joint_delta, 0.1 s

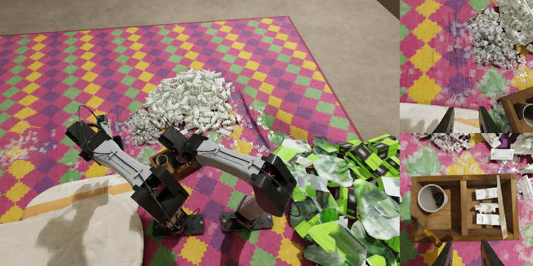R joints 51 82 63 -45 11 23, 237 111 136, 42 21 -89, 44 -90 -1, 33. L joints 49 82 73 -51 22 34, 274 359 196, 58 11 -81, 17 -99 -2, 30. Camera -151 40 884, 55 -2 -84, -7 -100 -3

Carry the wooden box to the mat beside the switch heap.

R503516487522502493499 L501503505494521507501
